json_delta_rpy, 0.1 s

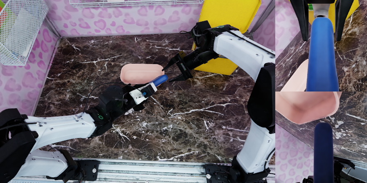R 356 -75 152, -12 75 -64, -71 -52 -48, 47. L 297 7 148, 68 -67 -29, -71 -51 -48, 25. Camera -4 -8 699, 46 9 -88, 4 -100 -8

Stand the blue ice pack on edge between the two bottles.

{"right": {"position": {"x": -0.3, "y": 2.1, "z": -2.0}, "grip": 0.50}, "left": {"grip": 0.00}}
